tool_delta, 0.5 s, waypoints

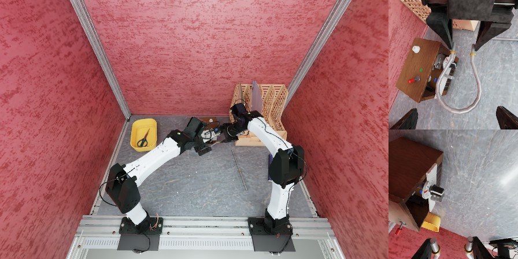R 156 714 524, -50 85 15, 28 32 -90, 46. L 57 655 469, 41 73 55, 42 38 -82, 92. Camera 891, 1 77 63, 100 -1 0

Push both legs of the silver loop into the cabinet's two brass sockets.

R497494492502499499454 L500500500500500500501
